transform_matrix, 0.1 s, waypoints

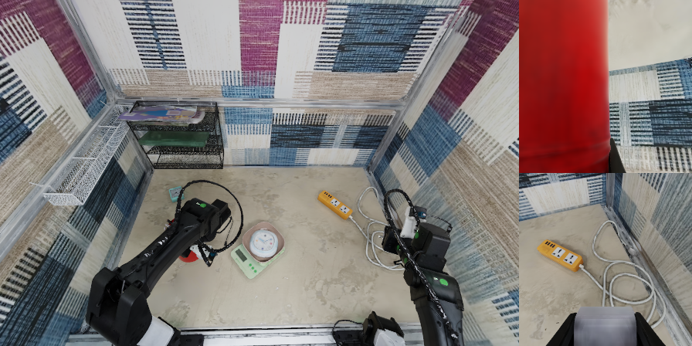R 257 -395 236, 79 -29 -54, -34 -94 0, 49. L 256 305 196, 19 70 -69, -95 30 3, 8. Camera -70 57 872, 67 -4 -74, -3 -100 2
right matrix: 0.510 -0.343 0.789 0.257 -0.186 -0.939 -0.288 -0.395 0.840 0.000 -0.543 0.236; gripper: 0.049
left matrix: -0.228 -0.955 0.191 0.256 -0.651 0.296 0.699 0.305 -0.724 0.035 -0.689 0.196; gripper: 0.008

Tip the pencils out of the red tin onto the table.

right matrix: 0.517 -0.345 0.784 0.257 -0.187 -0.938 -0.291 -0.395 0.836 0.004 -0.549 0.236; gripper: 0.008
left matrix: -0.214 -0.954 0.207 0.257 -0.661 0.298 0.689 0.304 -0.719 0.011 -0.695 0.201; gripper: 0.000
